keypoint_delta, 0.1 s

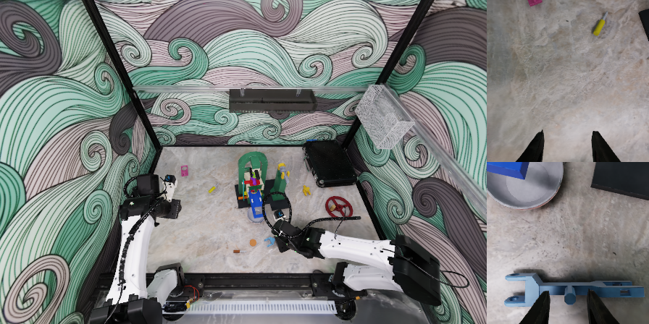R 161 844 304, -17 86 48, 92 -3 39, 37. L -267 698 358, 6 88 46, 99 0 -13, 45. Camera 887, 0 76 64, 100 0 0

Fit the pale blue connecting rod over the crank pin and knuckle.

R501501499533499515466501486 L500500500505500499496500500
